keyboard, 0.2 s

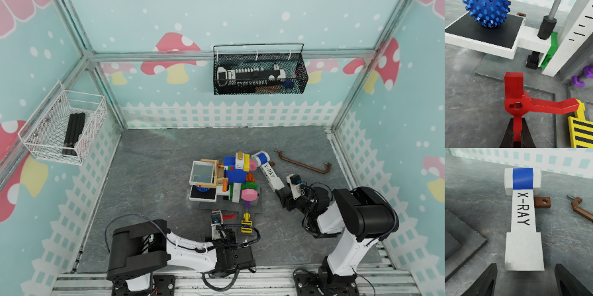R 262 845 472, -45 37 81, 87 0 49, 64. L -4 830 308, -3 49 87, 99 -13 11, 8. Camera 892, 0 77 63, 100 0 0

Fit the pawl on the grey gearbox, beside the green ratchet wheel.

R> x1 L> d27 w4 i4 e2 j1 x8
